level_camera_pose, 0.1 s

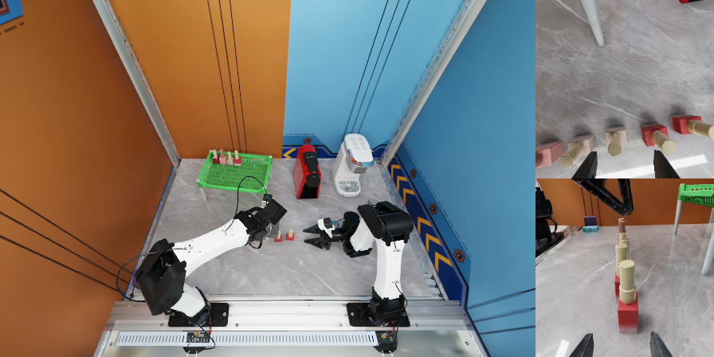R 154 842 395, -100 7 1, 1 2 100, 42. L -7 765 401, 13 84 52, 98 -4 -17, 42. Camera 892, 0 77 64, 100 1 0
R538711349400507501501502600042 L498691350513584552598496483042

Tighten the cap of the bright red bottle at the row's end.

L502690349502592540599493512034
